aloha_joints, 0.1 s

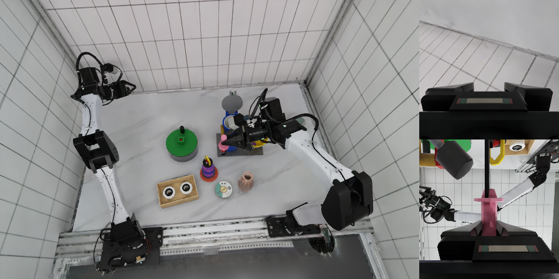R joints 19 80 64 -29 -65 -44, 261 -53 265, -2 96 -29, -100 -3 -1, 21. L joints 14 146 144 -46 45 0, 624 340 175, 63 -57 -53, 28 80 -53, 47. Camera -121 13 933, 50 -2 -86, -7 -100 -2
[0.252, 2.541, 2.506, -0.805, 0.785, -0.001, 0.50, 0.335, 1.398, 1.118, -0.508, -1.140, -0.761, 0.22]

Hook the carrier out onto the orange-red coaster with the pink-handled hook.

[0.252, 2.541, 2.506, -0.805, 0.785, -0.001, 0.49, 0.315, 0.956, 0.818, -0.330, -0.882, -0.391, 0.08]
